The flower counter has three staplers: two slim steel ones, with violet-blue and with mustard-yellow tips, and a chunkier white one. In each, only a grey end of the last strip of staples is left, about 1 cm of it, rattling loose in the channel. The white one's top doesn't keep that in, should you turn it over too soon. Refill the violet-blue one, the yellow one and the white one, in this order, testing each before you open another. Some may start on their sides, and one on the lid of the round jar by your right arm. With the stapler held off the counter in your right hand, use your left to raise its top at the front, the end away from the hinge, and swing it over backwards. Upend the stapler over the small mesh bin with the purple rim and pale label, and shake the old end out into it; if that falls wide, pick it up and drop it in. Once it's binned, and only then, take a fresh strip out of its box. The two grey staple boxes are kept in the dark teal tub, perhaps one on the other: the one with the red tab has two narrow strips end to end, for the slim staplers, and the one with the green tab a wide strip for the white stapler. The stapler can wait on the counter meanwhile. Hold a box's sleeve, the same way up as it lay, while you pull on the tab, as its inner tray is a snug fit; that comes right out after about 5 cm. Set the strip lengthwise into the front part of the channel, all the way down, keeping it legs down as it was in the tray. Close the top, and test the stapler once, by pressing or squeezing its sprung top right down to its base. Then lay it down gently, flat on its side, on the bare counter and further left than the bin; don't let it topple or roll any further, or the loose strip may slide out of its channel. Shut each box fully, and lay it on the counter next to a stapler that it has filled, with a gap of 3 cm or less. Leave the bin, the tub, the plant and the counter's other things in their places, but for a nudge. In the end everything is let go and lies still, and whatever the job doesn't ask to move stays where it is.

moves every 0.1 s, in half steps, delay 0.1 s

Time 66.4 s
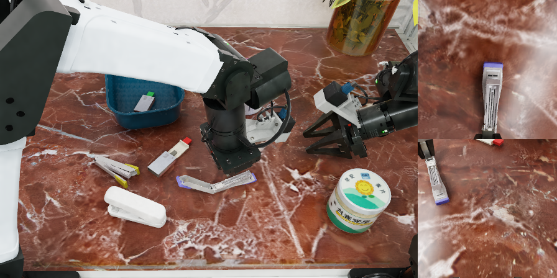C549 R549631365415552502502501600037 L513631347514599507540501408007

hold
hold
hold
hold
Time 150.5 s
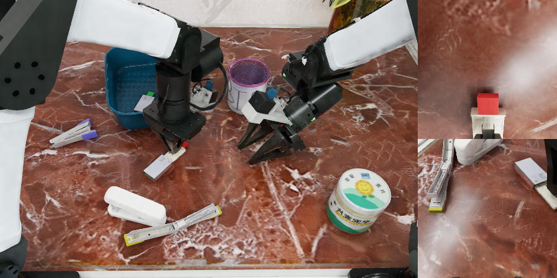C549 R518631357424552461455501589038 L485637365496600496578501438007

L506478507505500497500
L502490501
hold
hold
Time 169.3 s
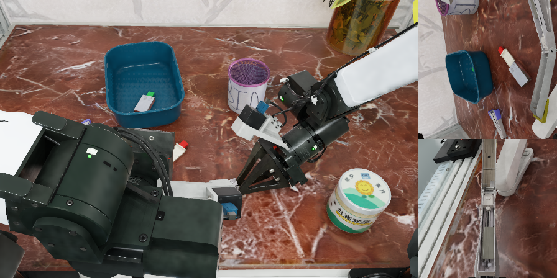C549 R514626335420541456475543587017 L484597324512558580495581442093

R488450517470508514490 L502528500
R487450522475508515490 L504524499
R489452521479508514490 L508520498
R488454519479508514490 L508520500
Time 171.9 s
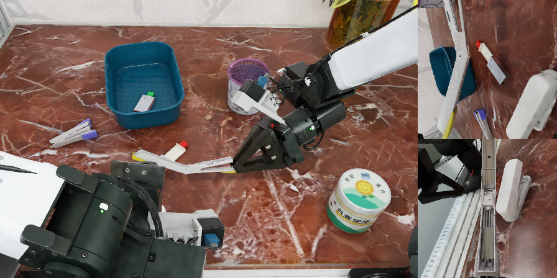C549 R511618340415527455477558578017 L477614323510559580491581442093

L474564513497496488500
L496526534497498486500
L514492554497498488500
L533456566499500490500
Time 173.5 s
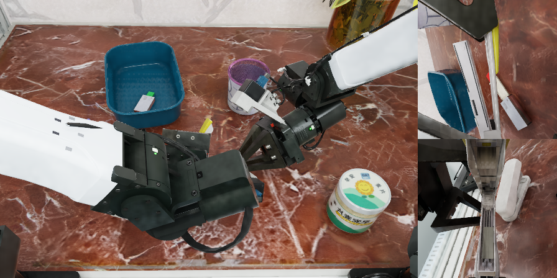C549 R511618340415528455477557579017 L494616340508561579493579440093

L545490505502502491494
L539490507502500491488
L536490505502500491488
L536490505502500491488
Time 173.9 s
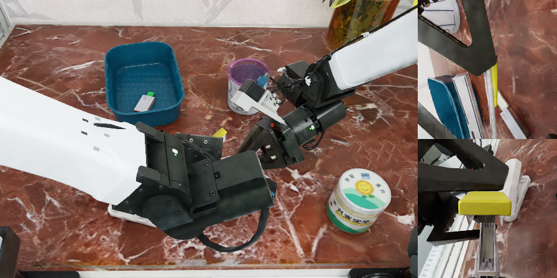C549 R511618340415528455477557579017 L498617341509561579493579439081

L536492503502500491488
L536492503502500491488
L532490502502500491488
L526486504502500491488
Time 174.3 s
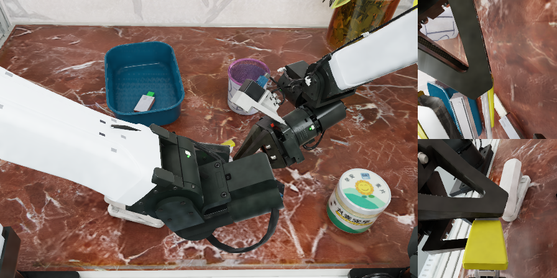C549 R511618340415528455477557579017 L501618341509561579493579439063

L521484503502500491488
L519484503502500491492
L517486504502500493500
L516486504502500493500
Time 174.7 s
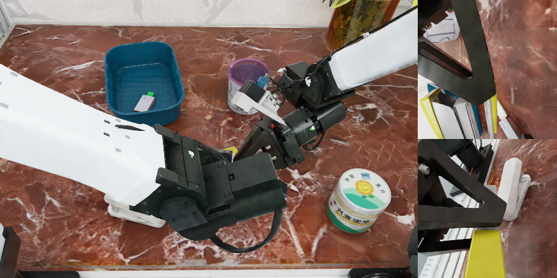C549 R511618340415528455477558578017 L502618341509561579494579439049

L515488502502500493500
L513488503502500493494
L513490503500500494494
L513490503501500496488
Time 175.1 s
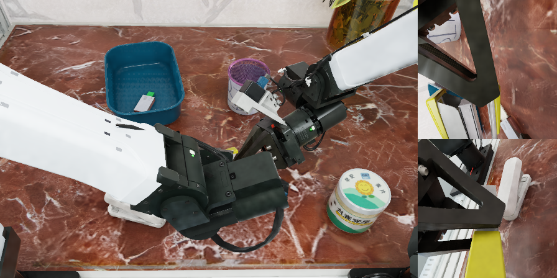C549 R512618340415528455477558578017 L503618341509561579494580440043

L511492501501502496488
L509494502501502496488
L506496500501502496488
L504498499500502498488
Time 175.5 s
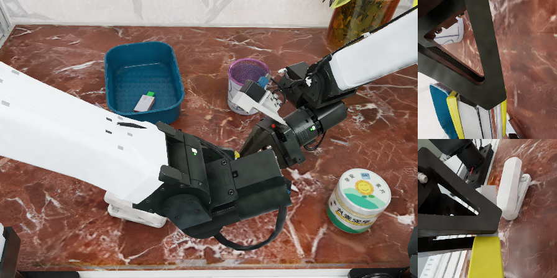C549 R512618340415528455478558578017 L504617342510560580495580440025

L504498499500502498488
L503500497498502499488
L501500498498502499494
L501502496498502500494
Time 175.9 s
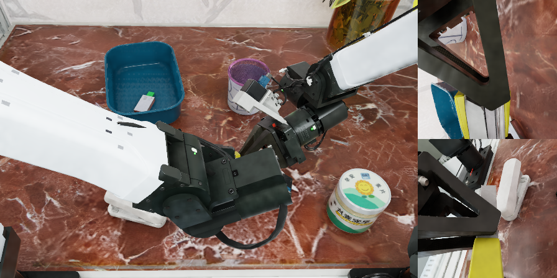C549 R512618340415528455478558578017 L504616342510559580497581441022

L501502496498502500494
L501502496498502500504
L501502496
L501502496
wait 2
R500500498500500500523
R500500500500500500523
R500500500500500500519
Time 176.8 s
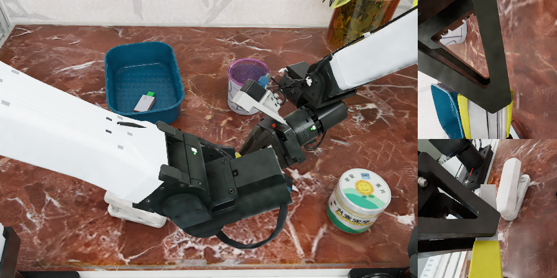C549 R511618341415528455477556579038 L506617341513561578496579439022

R504498499 L487498507
R504500499 L482498511503494505500
R504500499 L482498511503494505500
R520494507 L484498508503496505500
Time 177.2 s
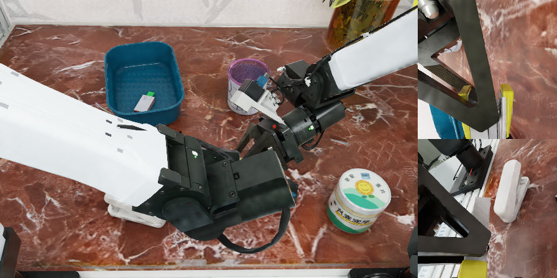C549 R511618341415528455477556579038 L506617340514561578496579439022

R534490514 L485496508505496503500
R546486519 L488496509505496503500
R551492516495498497500 L490498509505496503500
R545502507498506499495 L461502508494494500500
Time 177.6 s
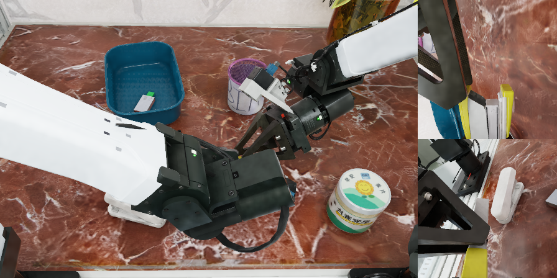C549 R515614346414527458477554581038 L505617341513561579496579439022

R535506501504512499495 L434504508482494494500
R528506497508518500500 L418506508475494492500
R513498509516522504491 L417512504471498491500
R498494525520526507491 L423522497467502492500
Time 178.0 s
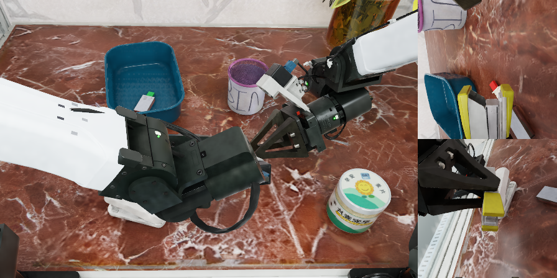C549 R520613346411528464482551584032 L495614344511563577503577436022

R490496533518528508495 L428530491467504494500
R480494542519530510491 L430530491466506494500
R469490549519532510491 L431530488466508494500
R466490552521530509495 L434530490467508494500
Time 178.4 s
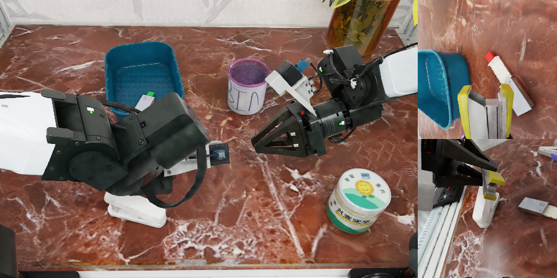C549 R519612348406527479492543590019 L480614346511571569511568428022

R456486556525532508492 L433532486466510494500
R450482562527534510492 L433534486465512492500
R451478560527536510500 L438534485465512492500
R448474563530538511492 L440534484465514490500
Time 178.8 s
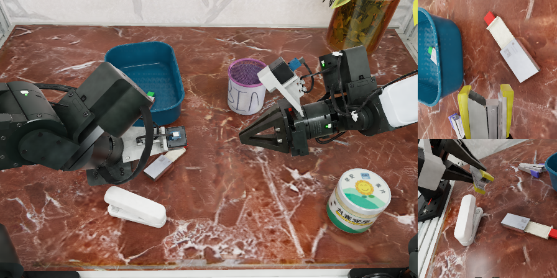C549 R513611352404525491501536593008 L465616348511579561518559421022

R445476568528540512493 L444536483462518489500
R448484563525540510500 L449536484464518488500
R448486563526542512500 L452538481463520485500
R448482565528544512500 L458540480462522481500
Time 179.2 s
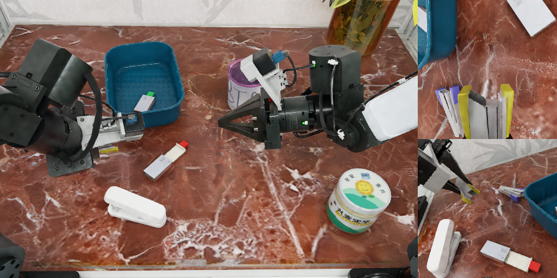C549 R504608358402521506511525596000 L450618350510586550525547415022

R452482564526544512500 L463538483464522478500
R449476568528546514500 L467544485463522474500
R445466576533548516500 L471542493462520470500
R454464569531544517500 L485526500472520470500
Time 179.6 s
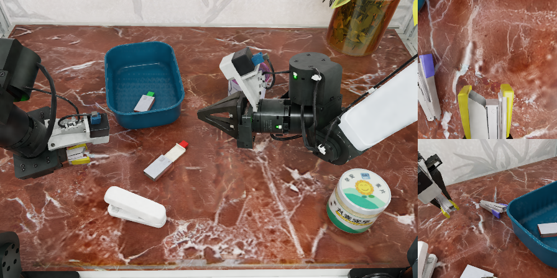C549 R495608363404517521524516596000 L437626348513594532530527409022

R456462571533546518500 L499534504471518468500
R459460574535552518500 L509544502470514464500
R472466561529542515500 L516554500476510469500
R491474546522532513500 L523552500487510474500
